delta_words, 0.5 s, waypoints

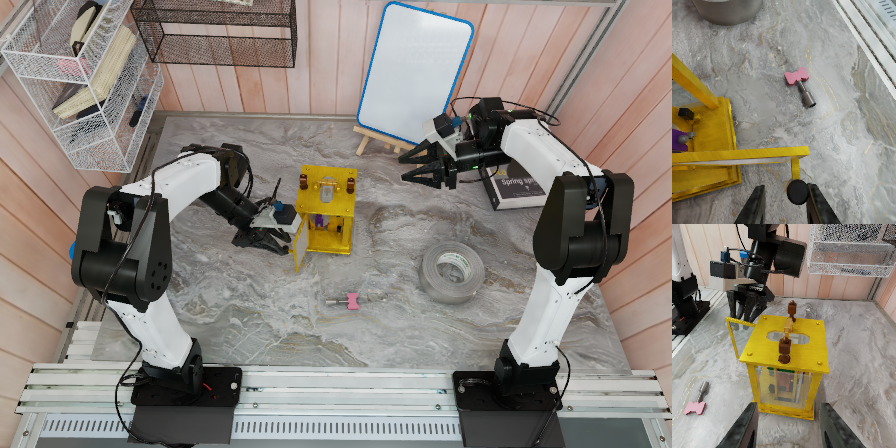R 152 606 522, -97 25 -4, -5 -3 100, 37. L -90 717 406, 67 70 -23, -33 0 -95, 26. Camera 839, 2 84 54, 100 -2 0

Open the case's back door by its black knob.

R tipaway 0 open 1 L near 2 tipnear 1 open 2
